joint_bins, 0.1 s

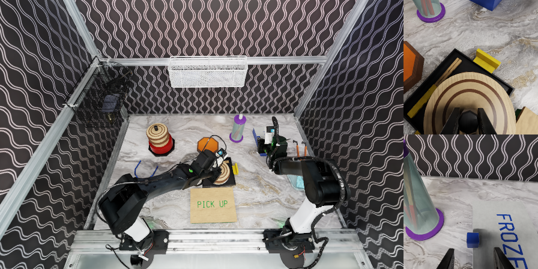R joints 4 101 42 37 -2 0, 465 -269 97, 92 9 -38, 10 -100 -1, 39. L joints -48 91 53 -5 1 0, 284 -18 107, 48 -54 -69, -75 -66 0, 19. Camera -124 53 879, 62 1 -78, 0 -100 -1

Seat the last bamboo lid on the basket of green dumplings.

128 128 128 128 128 128 110 128 129 127 130 128 128 16
